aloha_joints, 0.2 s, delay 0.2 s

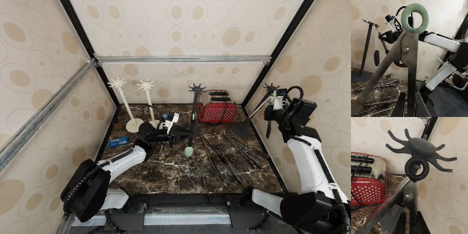R joints -21 71 70 -20 -3 -19, 383 -444 344, 88 -28 -37, -18 -94 27, 13. L joints -31 82 42 58 60 -35, 232 -6 329, -5 -99 16, -94 10 34, 11. Camera -54 65 795, 64 -2 -77, -1 -100 1
[-0.547, 1.437, 0.739, 1.004, 1.051, -0.609, 0.12, -0.361, 1.243, 1.214, -0.354, -0.045, -0.337, 0.14]

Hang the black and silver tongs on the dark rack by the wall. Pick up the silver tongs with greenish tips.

[-0.547, 1.437, 0.739, 1.004, 1.051, -0.609, 0.00, -0.358, 1.230, 1.144, -0.240, -0.041, -0.342, 0.00]
